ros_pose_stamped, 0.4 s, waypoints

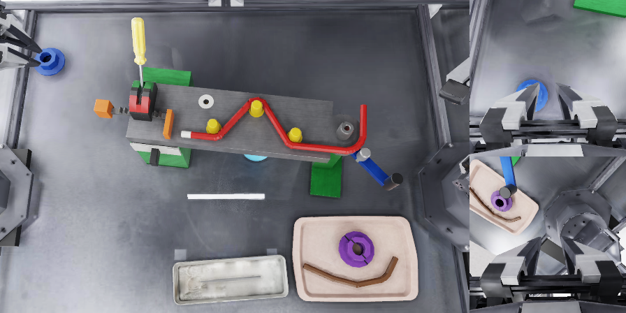R -4 -351 239, 1 0 -100, 65 -76 1, 28. L 262 366 87, 3 -66 -75, -100 -8 3, 23. Camera -151 -22 794, 29 1 -96, 0 -100 -1
right_pose: {position: {x: -0.0039, y: -0.3511, z: 0.2391}, orientation: {x: 0.938, y: 0.347, z: 0.003, w: 0.003}}
right_gripper: {position: 0.0282}
left_pose: {position: {x: 0.2619, y: 0.3658, z: 0.0869}, orientation: {x: 0.690, y: -0.631, z: 0.252, w: 0.250}}
left_gripper: {position: 0.0231}

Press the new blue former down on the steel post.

right_pose: {position: {x: -0.0038, y: -0.3510, z: 0.2392}, orientation: {x: 0.938, y: 0.346, z: 0.003, w: 0.002}}
right_gripper: {position: 0.0285}
left_pose: {position: {x: 0.2841, y: 0.4032, z: 0.0644}, orientation: {x: 0.653, y: -0.649, z: 0.271, w: 0.280}}
left_gripper: {position: 0.0233}
